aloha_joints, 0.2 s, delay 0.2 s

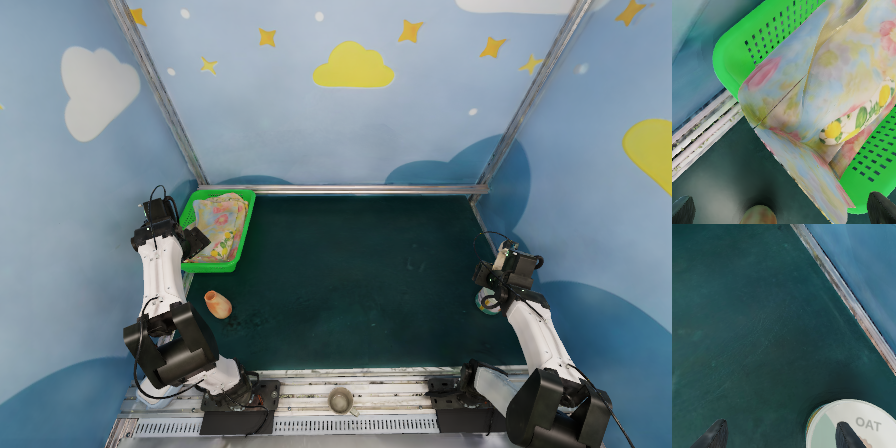R joints -21 61 37 -19 0 5, 297 -419 146, 68 -26 -68, -40 -91 -5, 59. L joints 27 87 81 -55 -4 -22, 324 485 207, 38 29 -88, 74 -67 10, 94. Camera -117 63 877, 64 -2 -77, -1 -100 1
[0.477, 1.519, 1.410, -0.958, -0.073, -0.383, 1.00, -0.365, 1.065, 0.651, -0.327, 0.004, 0.081, 0.62]

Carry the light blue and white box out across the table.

[0.574, 1.304, 1.186, -0.901, -0.075, -0.320, 1.00, -0.497, 0.951, 0.638, -0.475, 0.047, 0.108, 0.62]
